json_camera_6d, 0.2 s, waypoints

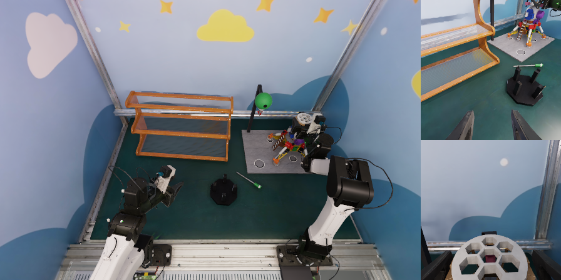R 444 -94 919, 1 -85 53, 100 2 3, 92. L -129 158 754, 58 -34 74, 78 49 -38, 44. Camera 882, 2 -64 -77
{"right": {"position": [0.444, -0.094, 0.919], "rotation": [0.037, -0.525, -0.850, 0.999, 0.025, 0.028], "gripper": 0.092}, "left": {"position": [-0.129, 0.158, 0.754], "rotation": [0.234, -0.799, -0.554, 0.780, 0.494, -0.383], "gripper": 0.044}}

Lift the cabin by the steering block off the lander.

{"right": {"position": [0.442, -0.095, 0.921], "rotation": [0.030, -0.533, -0.846, 1.000, 0.012, 0.027], "gripper": 0.062}, "left": {"position": [-0.129, 0.158, 0.754], "rotation": [0.234, -0.799, -0.553, 0.780, 0.494, -0.384], "gripper": 0.044}}
